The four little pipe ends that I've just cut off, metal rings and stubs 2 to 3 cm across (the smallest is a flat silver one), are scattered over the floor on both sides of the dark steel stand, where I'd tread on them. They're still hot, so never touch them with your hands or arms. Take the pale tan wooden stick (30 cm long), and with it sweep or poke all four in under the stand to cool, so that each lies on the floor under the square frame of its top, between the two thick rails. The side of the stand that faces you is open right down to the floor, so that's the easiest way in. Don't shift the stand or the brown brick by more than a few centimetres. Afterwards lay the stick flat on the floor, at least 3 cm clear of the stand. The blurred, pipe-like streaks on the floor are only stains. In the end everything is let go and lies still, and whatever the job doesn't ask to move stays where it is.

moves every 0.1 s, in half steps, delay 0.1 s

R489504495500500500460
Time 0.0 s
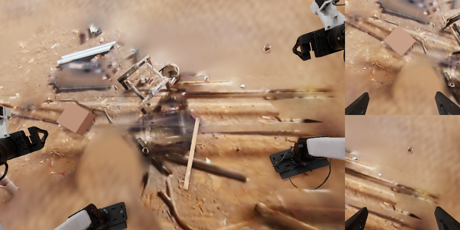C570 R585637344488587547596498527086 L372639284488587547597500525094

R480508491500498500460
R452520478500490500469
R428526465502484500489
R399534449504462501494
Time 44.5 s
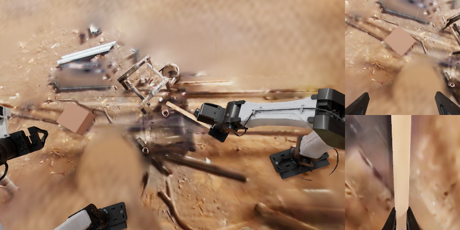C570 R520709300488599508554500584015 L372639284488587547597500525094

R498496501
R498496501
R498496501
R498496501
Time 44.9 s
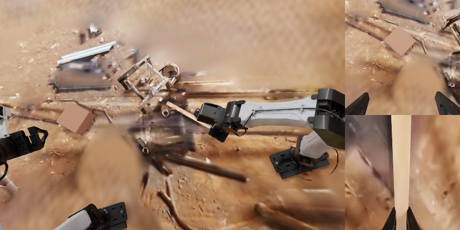C570 R520708300489599508554499584015 L372639284488587547597500525094

R498496501
R498496501
R498496501
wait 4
R503502495490498491490
R509504490478496480490
R505506489478500480490
R509512488482502481490
R514512483487504487490
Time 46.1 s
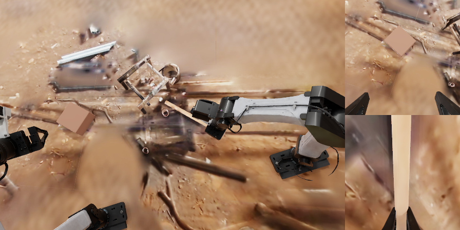C570 R518707301494600503555501584015 L372639284488587547597500525094

R510510484490508489490
R497514485490510489490
R486514489492510490490
R477516503492504490490
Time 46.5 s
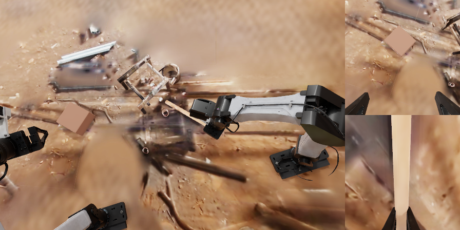C570 R515707302495600502558501581015 L372639284488587547597500525094

R474514512492498490490
R466514523490494489490
R461514528490490489490
R459514534492492492490
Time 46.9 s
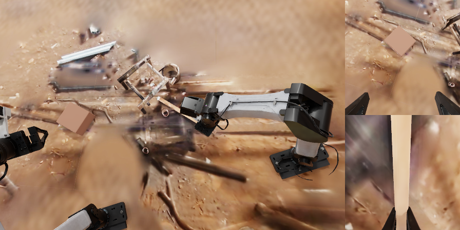C570 R507707306496600502557501582015 L372639284488587547597500525094

R462516532492494492490
R467516525492496492490
R470514522491496494490
R483516512491496494490
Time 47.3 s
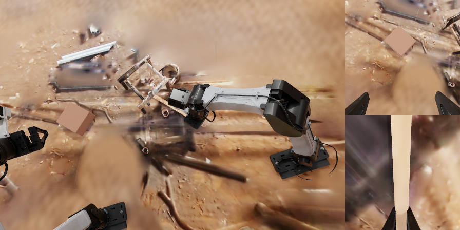C570 R497707314496600502557501582015 L372639284488587547597500525094

R493514504493498494490
R502516499493498494490
R508516494493498494490
R527506480492498492490
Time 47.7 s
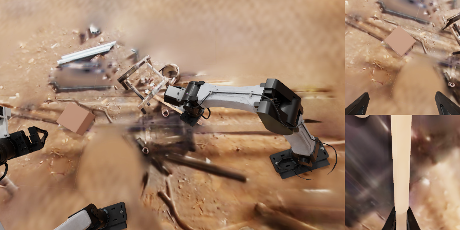C570 R496707315497600501557501582015 L372639284488587547597500525094

R547498466490500489490
R568482448487502485490
R586468430482504479490
R590452425482506479490
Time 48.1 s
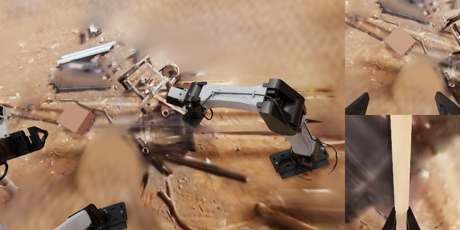C570 R501706312501600499558500582015 L372639284488587547597500525094

R587444420484506482490
R573444425488506489490
R562448430493506494490
R540456433500502500490
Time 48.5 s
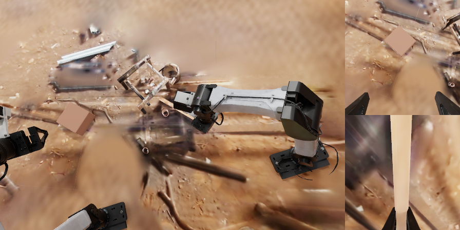C570 R511696301505600496559500581015 L372639284488587547597500525094

R527462437507500504490
R495466433515498514490
R472468434523496524490
R452496415521492525490
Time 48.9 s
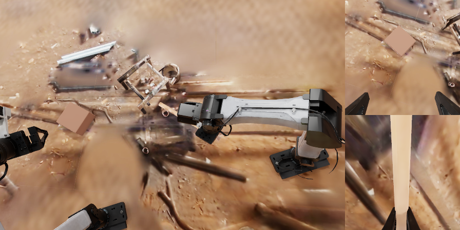C570 R509690289498600503555499584015 L372639284488587547597500525094

R442526396516490520490
R427536382510490519490
R416538377506490520490
R419548380503492513490
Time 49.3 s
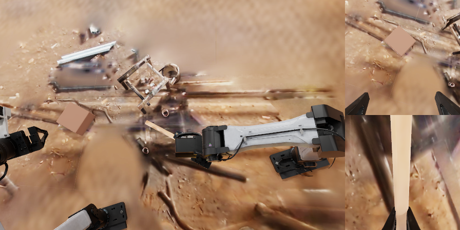C570 R502693270489599507546498589015 L372639284488587547597500525094

R422550385502492511490
R441550400501494504490
R460550417499494496490
R477544441497496493490
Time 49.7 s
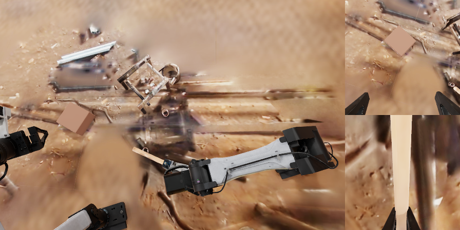C570 R492700252486599506539500592015 L372639284488587547597500525094

R486538456494496492490
R497540470490498491490
R499546477487498493490
R509540496494498490490
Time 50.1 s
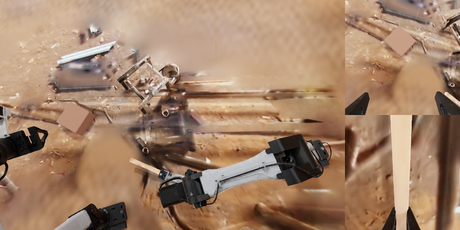C570 R490704247489599504538501593015 L372639284488587547597500525094

R520532511501496488490
R522526513503498488490
R522526511503498488490
R520526509502498490490
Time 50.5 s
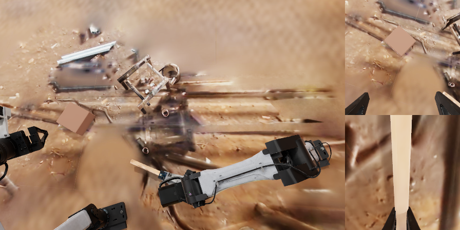C570 R489705247489599503538502593015 L372639284488587547597500525094

R519526508502498490490
R519526508502498490490
R519524508502498490490
R519524508502498490490
R519524508502498490490
R517524508502498490490
R517524508502498490490
R517524506502498492490
R515522506502498492490
R513520505502498492490
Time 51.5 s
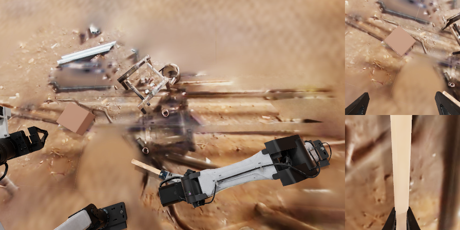C570 R491706247491600503537500593015 L372639284488587547597500525094

R509516504501498494490
R509516504501498494490
R509516504501498494490
R509516504501498494490
R509516504501498494490
R509514504
R507512504
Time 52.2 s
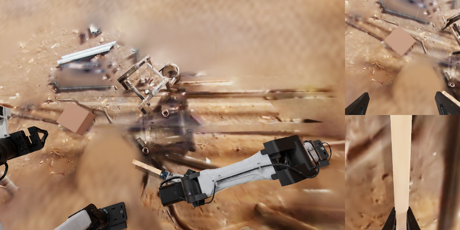C570 R491707247492600504537500593015 L372639284488587547597500525094

R508508502
R504504501
hold
hold
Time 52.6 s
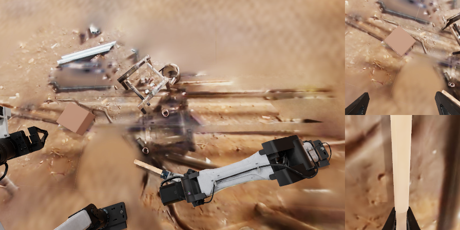C570 R492708248493600504536499593015 L372639284488587547597500525094

hold
R508504502493498488490
R514506503487496476490
R513506505488496481490
R514498503491496488490
R512494509492494498490
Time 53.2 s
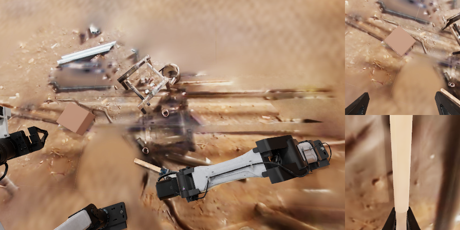C570 R491709250499600501535499594015 L372639284488587547597500525094

R504488519490494508490
R508486529490496508490
R510478535492502508490
R509474531494508507490
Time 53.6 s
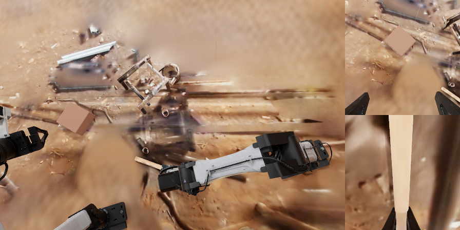C570 R493711255499600499534501594015 L372639284488587547597500525094

R505474522494514507490
R506474526494522507490
R508472535496528507490
R516474553496532507490
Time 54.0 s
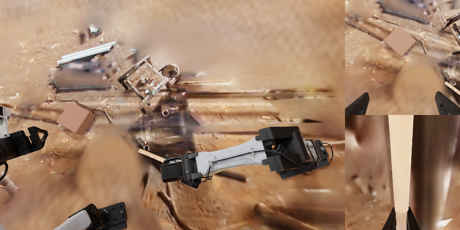C570 R495711260499600498541502591015 L372639284488587547597500525094

R522474565498532508490
R527474568498530510490
R531474569498528510490
R527474560500522510490
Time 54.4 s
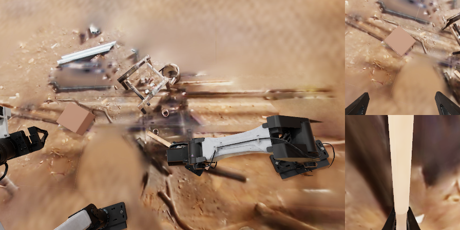C570 R502711272500600497554502584015 L372639284488587547597500525094

R521474550500516510490
R511472533500510510490
R503474521500506510490
R480470497504502511490
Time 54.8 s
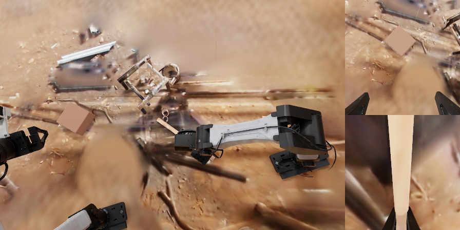C570 R507711279501600497561502579015 L372639284488587547597500525094

R461466474507500512490
R467460482509484514490
R478458497507470514490
R503468523505456512490
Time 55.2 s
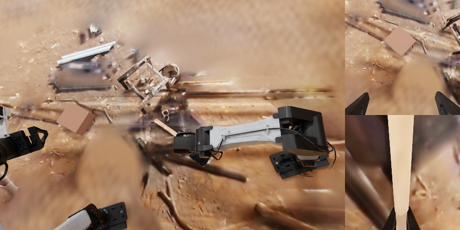C570 R504710277499600499556501583015 L372639284488587547597500525094

R515470541504444511490
R524464557503432515490
R522458565502422519490
R521456575501418521490
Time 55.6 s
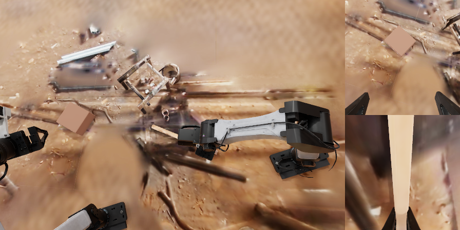C570 R511709286499600499532501595015 L372639284488587547597500525094

R520456581503416521490
R525464584502418517490
R533468586501420515490
R537474587496424507490
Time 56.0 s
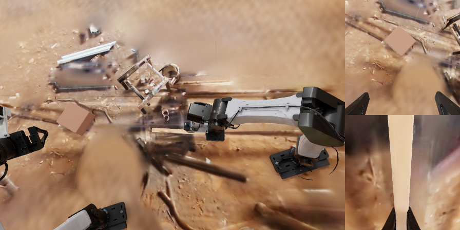C570 R517706302495600498499502600015 L372639284488587547597500525094

R544478584491430502490
R532478575491442502490
R515482567492452506490
R501492548496466507490
